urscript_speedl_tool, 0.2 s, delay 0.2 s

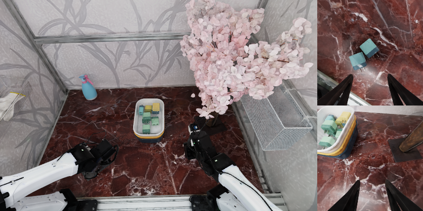R 141 744 365, -14 71 69, 98 -1 21, 57. L -299 794 281, -20 93 29, 76 -4 65, 74. Camera 873, -1 78 63, 100 2 0

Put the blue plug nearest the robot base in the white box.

speedl(in_tool([0.000, 0.000, 0.000, 0.00, 0.00, 0.00]), a=5) # right
rq_move(99) # right
speedl(in_tool([0.005, 0.008, -0.007, 0.00, 0.03, 0.01]), a=5) # left
rq_move(53) # left
